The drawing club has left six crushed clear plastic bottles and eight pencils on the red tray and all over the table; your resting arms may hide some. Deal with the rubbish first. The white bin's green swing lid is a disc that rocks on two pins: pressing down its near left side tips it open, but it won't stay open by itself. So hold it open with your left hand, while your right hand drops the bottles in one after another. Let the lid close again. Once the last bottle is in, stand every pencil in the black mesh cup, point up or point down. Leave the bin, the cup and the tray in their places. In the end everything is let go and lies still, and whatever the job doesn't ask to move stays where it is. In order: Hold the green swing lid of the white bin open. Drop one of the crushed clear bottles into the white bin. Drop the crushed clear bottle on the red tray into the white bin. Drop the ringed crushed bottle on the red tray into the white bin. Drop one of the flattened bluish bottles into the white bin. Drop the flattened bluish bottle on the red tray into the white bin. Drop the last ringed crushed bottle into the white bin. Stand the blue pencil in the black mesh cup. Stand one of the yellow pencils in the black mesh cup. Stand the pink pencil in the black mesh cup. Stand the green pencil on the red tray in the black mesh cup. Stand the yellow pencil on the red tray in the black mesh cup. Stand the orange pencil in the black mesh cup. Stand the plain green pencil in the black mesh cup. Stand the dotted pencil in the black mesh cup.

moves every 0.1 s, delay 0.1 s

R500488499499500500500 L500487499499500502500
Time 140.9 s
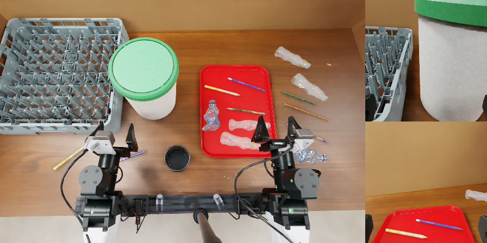C572 R568640301497494600599515503094 L448651298505512599600492496094

R501475497498501499500 L500473497497500504500
R506461498497501496493 L502445500493499500460
R512448500499501493493 L504419503493497496460
R522467511492499487500 L507414516483492488460
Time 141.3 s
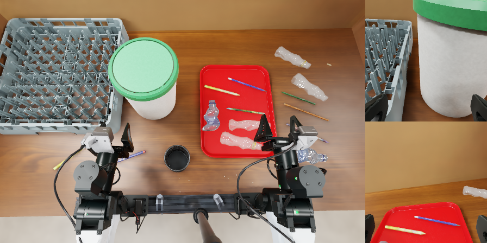C572 R570636301500501600599514500089 L449645297506523597600492495065

R526489521485496483500 L507420526474486482460
R533513534476491477500 L511433541467481477460
R537523541472486473500 L516441549467479474475
R545527546470484470500 L520456558467477472493
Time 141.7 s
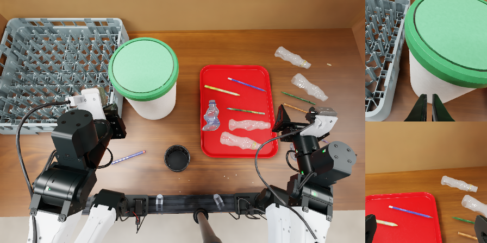C572 R586640311505530595600499495088 L454623307504565576596478514000

R550527547471483468500 L523467563467476471500
R554524548471480467500 L527481562471478472500
R557525549471479468500 L529487558476481473500
R559524552471477468500 L523487543485486479500
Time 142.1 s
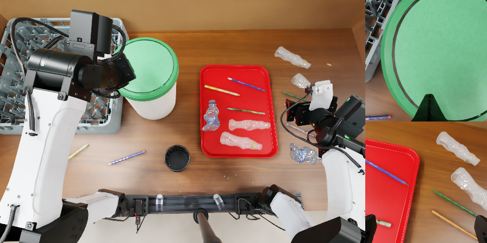C572 R599655323500563578597483514088 L460620324506589546586472543000

R559527553470476470500 L519484532493490483500
R559529552469474472500 L512484517499494489500
R559530552469472475500 L507486509503496493500
R552527547472473479500 L502492504502497496500
